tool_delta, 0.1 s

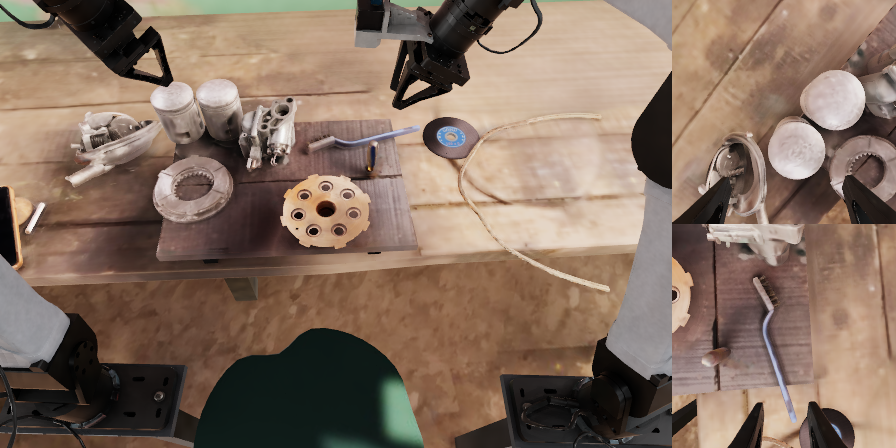R 88 385 455, -47 88 1, 0 -2 100, 33. L -247 347 468, 25 93 25, 68 1 -73, 81. Camera 559, 0 85 53, 100 0 0

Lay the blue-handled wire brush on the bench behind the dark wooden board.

R506491514508503491499 L503505511495501504499
